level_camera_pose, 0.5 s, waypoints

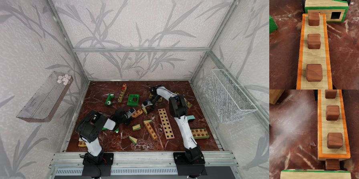R 92 867 483, -58 69 -43, -59 1 81, 63. L -25 871 420, 65 59 48, 59 0 -81, 31. Camera 886, -1 77 64, 100 1 0
R523717371442569457441501581063 L494718355565559548559500419031

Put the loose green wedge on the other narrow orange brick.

R517715365440563451439502579021 L490724350561566543560497420000
